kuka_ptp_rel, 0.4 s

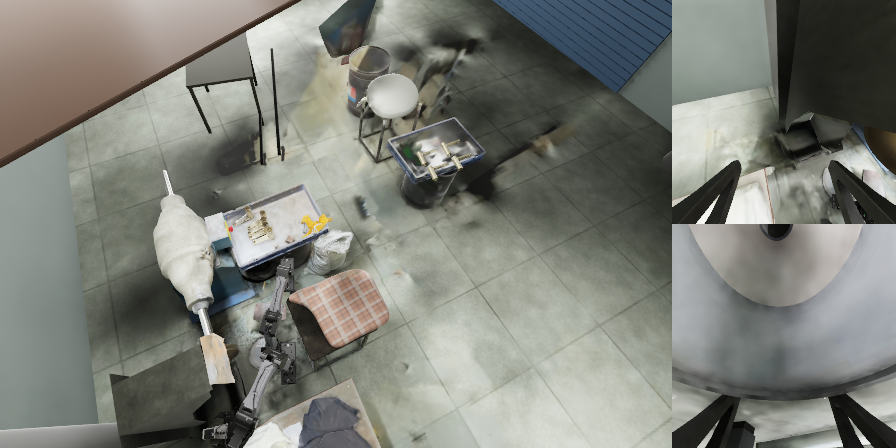R joints 73 193 121 -16 -7 87, 97 148 -400, -12 6 -99, -25 -97 -3, 92. L joints 65 90 94 -60 49 47, 269 528 303, 83 0 -56, 2 -100 3, 92. Camera -235 483 1960, -4 -48 -88, -100 8 0

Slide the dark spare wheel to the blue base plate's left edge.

R: PTP_REL {A1 0.08, A2 0.91, A3 1.22, A4 0.02, A5 -1.70, A6 0.44}
